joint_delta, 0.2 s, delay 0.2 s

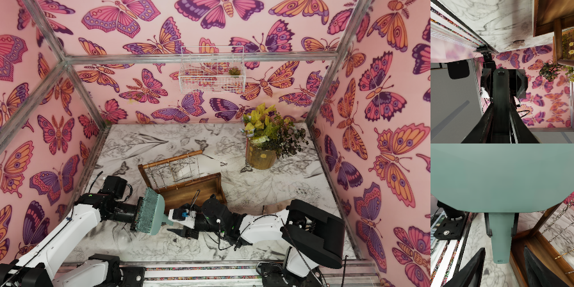R joints 65 90 32 41 -16 -15, 147 97 149, 17 94 -28, 98 -12 17, 57. L joints -7 62 36 -55 70 -90, 142 125 183, -7 -94 -32, 98 -13 15, 23. Camera -121 -51 885, 63 0 -77, -2 -100 -1

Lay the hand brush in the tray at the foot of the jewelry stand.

R513528521511513508496 L500500500500500500477
